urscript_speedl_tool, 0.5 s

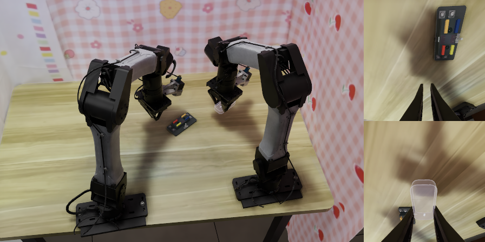R 131 913 798, -3 100 2, 66 3 -75, 36. L -87 912 751, -1 100 -2, 65 -1 -76, 16. Camera 980, 0 78 62, 100 0 0

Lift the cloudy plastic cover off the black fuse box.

speedl(in_tool([0.116, 0.067, 0.010, -0.05, 0.01, -0.02]), a=5) # right
rq_move(171) # right
speedl(in_tool([0.087, 0.064, 0.015, 0.01, -0.02, -0.02]), a=5) # left
rq_move(213) # left
